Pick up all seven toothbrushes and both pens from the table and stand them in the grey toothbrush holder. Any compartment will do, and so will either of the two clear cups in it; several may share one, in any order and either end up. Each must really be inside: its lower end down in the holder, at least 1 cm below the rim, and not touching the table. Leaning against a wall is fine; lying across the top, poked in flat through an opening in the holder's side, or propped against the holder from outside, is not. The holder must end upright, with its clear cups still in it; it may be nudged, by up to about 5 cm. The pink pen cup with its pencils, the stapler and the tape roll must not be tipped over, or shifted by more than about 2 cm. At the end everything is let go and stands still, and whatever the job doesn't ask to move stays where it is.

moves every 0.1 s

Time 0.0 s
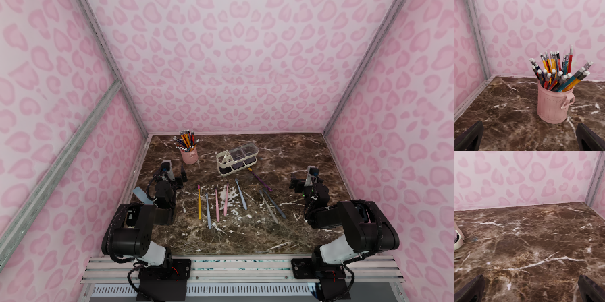C550 R592696374504522597600503495093 L435683378488506599599502512093

R497500497498499500490
R494500494496499499490
R487502488488497497482
R480504482481494495486
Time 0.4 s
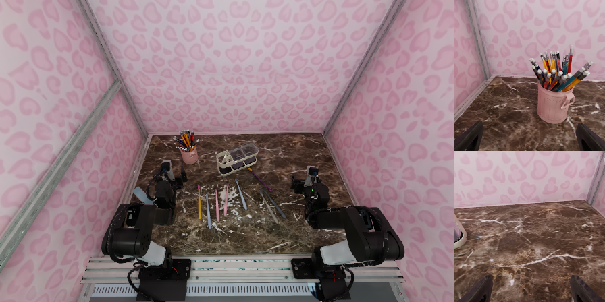C550 R590695372502526597600502497074 L435683378488506599599502512093

R476510478472492492484
R476518476465491490490
R477530472459491488487
R477537466455491487492
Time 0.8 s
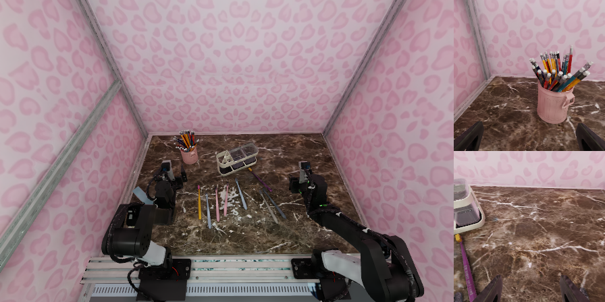C550 R580692369495548588600496508056 L435683378488506599599502512093

R478538462453490486488
R479534461454490486491
R480532461455490486487
R480531459455490486492
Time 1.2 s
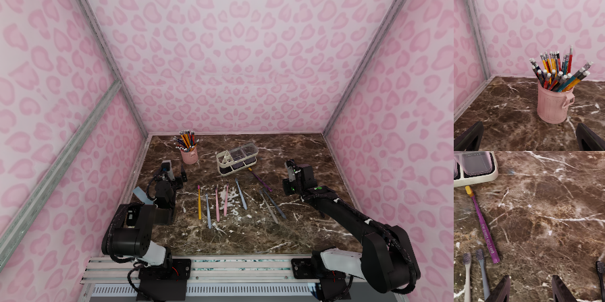C550 R571699363493579561597492522040 L435683378488506599599502512093

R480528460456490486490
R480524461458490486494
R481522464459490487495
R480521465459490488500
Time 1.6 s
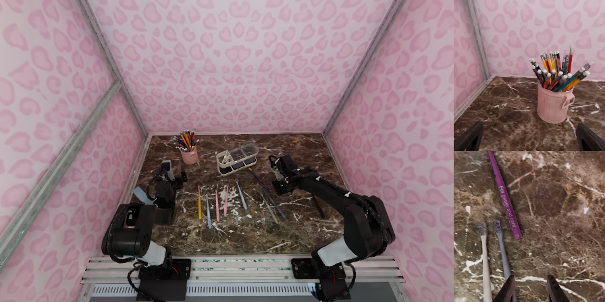C550 R562706358499596527592491537031 L435683378488506599599502512093

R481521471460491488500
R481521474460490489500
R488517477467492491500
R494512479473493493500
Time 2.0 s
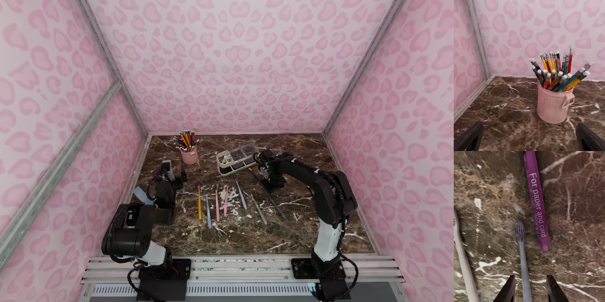C550 R554713358506600497589496546031 L435683378488506599599502512093

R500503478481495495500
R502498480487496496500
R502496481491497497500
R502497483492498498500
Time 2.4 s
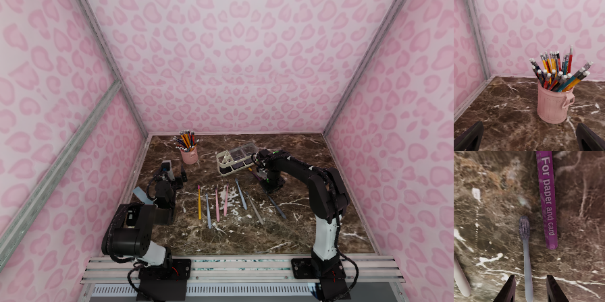C550 R554714356508599490588498548031 L435683378488506599599502512093

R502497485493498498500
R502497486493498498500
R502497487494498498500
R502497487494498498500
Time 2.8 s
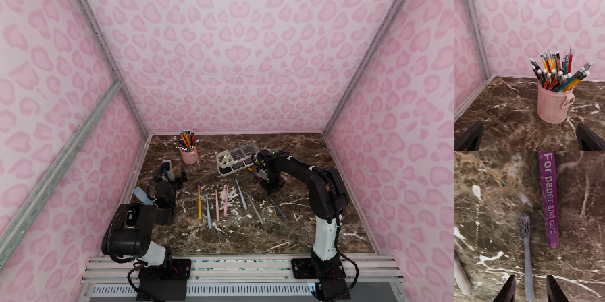C550 R554714356508599489588498548031 L435683378488506599599502512093

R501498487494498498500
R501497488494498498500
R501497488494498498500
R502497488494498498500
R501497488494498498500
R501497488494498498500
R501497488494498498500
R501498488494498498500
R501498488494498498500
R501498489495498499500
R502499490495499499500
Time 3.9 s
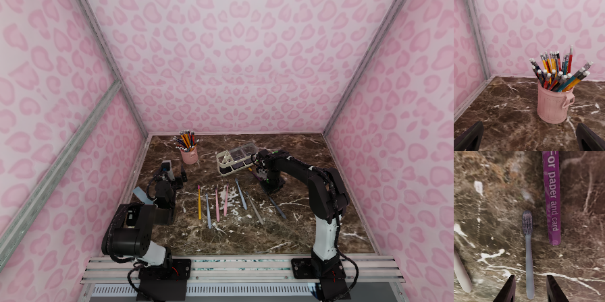C550 R554714355509599488587498549031 L435683378488506599599502512093

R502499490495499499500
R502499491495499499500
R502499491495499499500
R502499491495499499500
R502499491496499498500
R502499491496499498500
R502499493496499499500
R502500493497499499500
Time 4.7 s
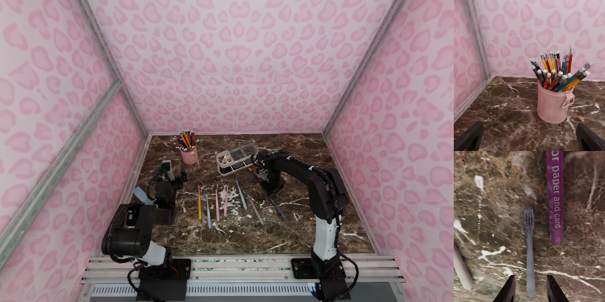C550 R554713354509599487587499549031 L435683378488506599599502512093

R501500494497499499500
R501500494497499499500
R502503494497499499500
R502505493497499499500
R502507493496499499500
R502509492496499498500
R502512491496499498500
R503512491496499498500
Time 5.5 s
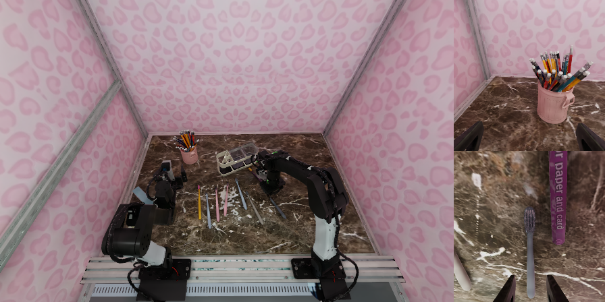C550 R554715354509598485587499549031 L435683378488506599599502512093

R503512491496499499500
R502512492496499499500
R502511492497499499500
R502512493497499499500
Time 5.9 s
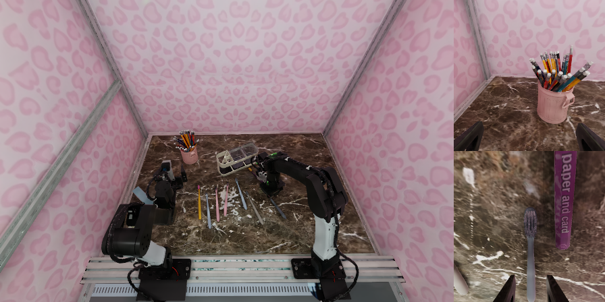C550 R555717353510598484587499550031 L435683378488506599599502512093

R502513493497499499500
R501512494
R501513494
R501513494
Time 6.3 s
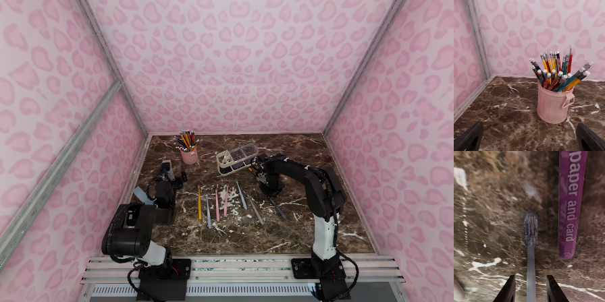C550 R555719353510598484587499550031 L435683378488506599599502512093

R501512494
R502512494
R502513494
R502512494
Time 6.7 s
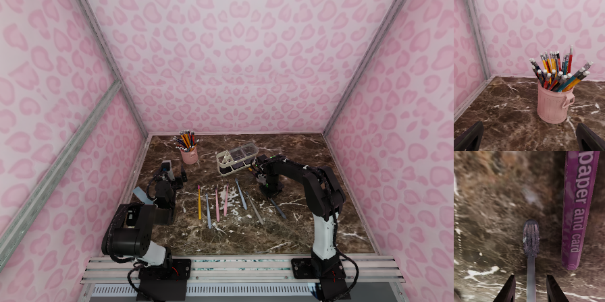C550 R555722353510598484587499550031 L435683378488506599599502512093

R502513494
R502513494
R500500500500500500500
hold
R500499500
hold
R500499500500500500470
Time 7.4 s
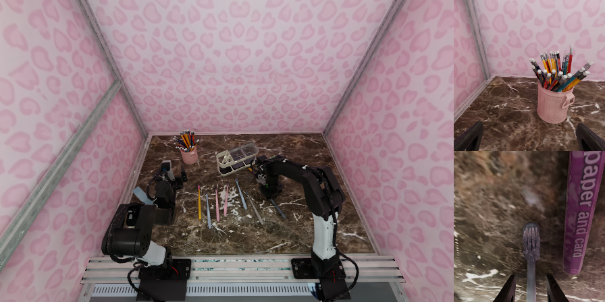C550 R555722353510598484587500550021 L435683378488506599599502512093

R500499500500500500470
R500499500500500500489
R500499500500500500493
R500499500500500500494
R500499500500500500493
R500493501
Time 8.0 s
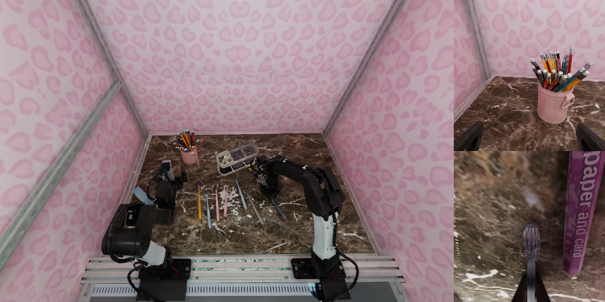C550 R555722353510598484587499550007 L435683378488506599599502512093

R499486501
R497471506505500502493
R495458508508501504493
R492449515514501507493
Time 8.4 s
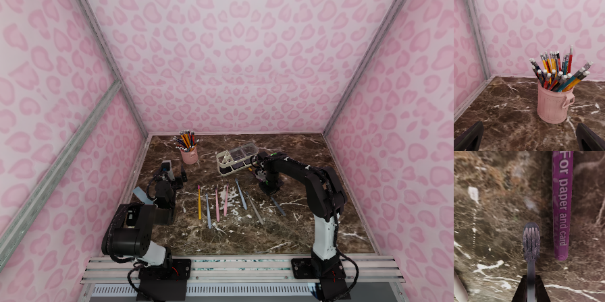C550 R553716356507599489587499550007 L435683378488506599599502512093

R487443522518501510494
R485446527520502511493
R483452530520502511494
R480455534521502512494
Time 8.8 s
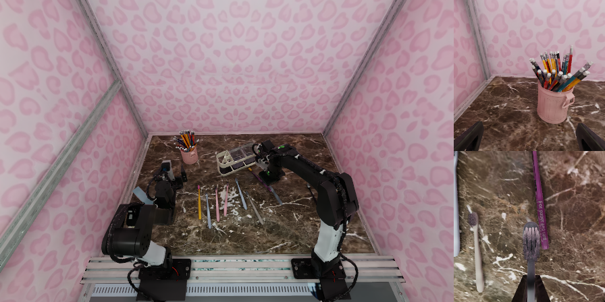C550 R549700365497600509587498549007 L435683378488506599599502512093

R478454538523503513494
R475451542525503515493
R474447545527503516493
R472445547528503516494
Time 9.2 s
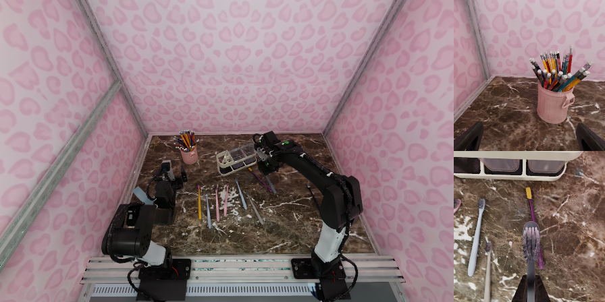C550 R544689376487595529588498547007 L435683378488506599599502512093

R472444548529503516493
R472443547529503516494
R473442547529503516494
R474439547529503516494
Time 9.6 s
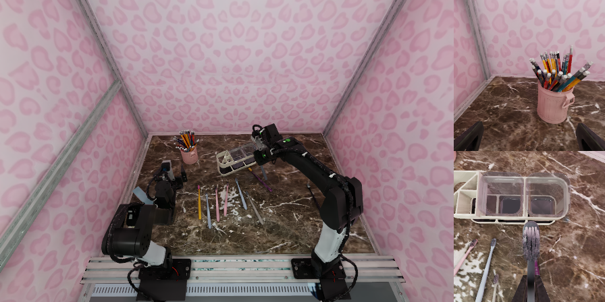C550 R537678388477584549589498546007 L435683378488506599599502512093

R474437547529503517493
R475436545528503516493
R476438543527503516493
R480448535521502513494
